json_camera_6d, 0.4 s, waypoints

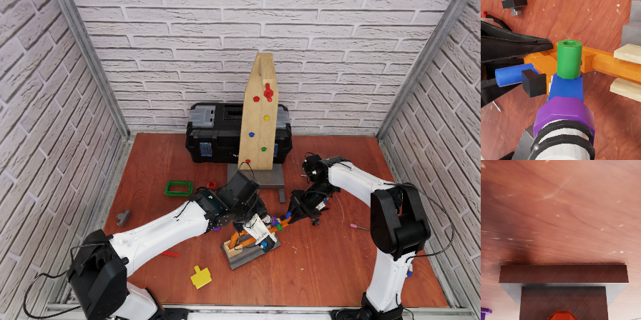R 166 196 890, -55 71 45, 45 70 -56, 16. L 64 163 794, 56 24 79, -69 67 28, 20. Camera 887, 1 -63 -78
{"right": {"position": [0.166, 0.196, 0.890], "rotation": [0.708, 0.108, 0.698, 0.445, 0.699, -0.560], "gripper": 0.016}, "left": {"position": [0.064, 0.163, 0.794], "rotation": [0.464, 0.701, -0.542, -0.688, 0.670, 0.278], "gripper": 0.020}}

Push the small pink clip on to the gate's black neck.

{"right": {"position": [0.168, 0.195, 0.891], "rotation": [0.712, 0.106, 0.695, 0.441, 0.703, -0.558], "gripper": 0.000}, "left": {"position": [0.064, 0.168, 0.790], "rotation": [0.516, 0.715, -0.472, -0.683, 0.676, 0.277], "gripper": 0.019}}
